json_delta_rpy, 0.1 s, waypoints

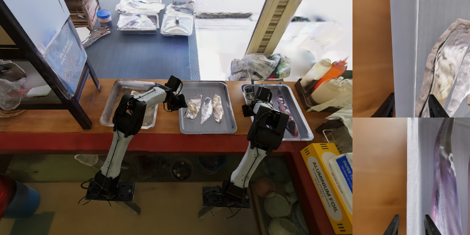R 466 -430 36, 52 -17 -84, 10 -96 26, 34. L 473 -47 25, 24 -48 -84, 7 -86 51, 44. Camera -165 -19 898, 54 0 -84, 5 -100 3

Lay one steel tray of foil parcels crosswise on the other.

{"right": {"position": {"x": 0.7, "y": 0.1, "z": 0.8}, "grip": 0.35}, "left": {"position": {"x": 0.1, "y": 0.2, "z": 0.2}, "rotation": {"roll": 0.6, "pitch": 0.2, "yaw": 0.2}, "grip": 0.00}}
